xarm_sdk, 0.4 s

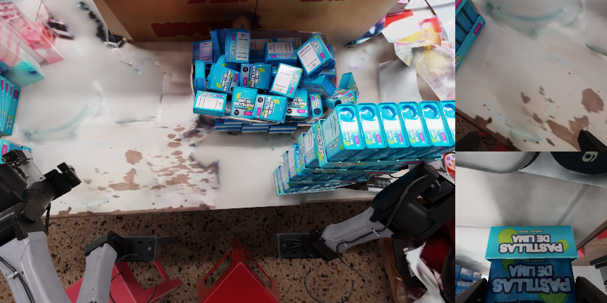R 226 -424 63, -4 58 -82, -100 -6 1, 82. L 202 440 206, 53 33 -78, 53 -85 1, 91. Camera 61 -43 844, 31 0 -95, -2 -100 -1
right.set_servo_cartesian([226.1, -423.5, 63.5, 179.5, 35.2, -86.8])
right.set_gripper_position(753)
left.set_servo_cartesian([201.6, 440.0, 206.4, 179.4, -38.8, 32.5])
left.set_gripper_position(844)

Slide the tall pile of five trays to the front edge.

right.set_servo_cartesian([226.9, -434.8, 60.8, 180.7, 33.1, -85.8])
right.set_gripper_position(850)
left.set_servo_cartesian([201.7, 440.1, 206.7, 179.5, -38.9, 32.3])
left.set_gripper_position(850)
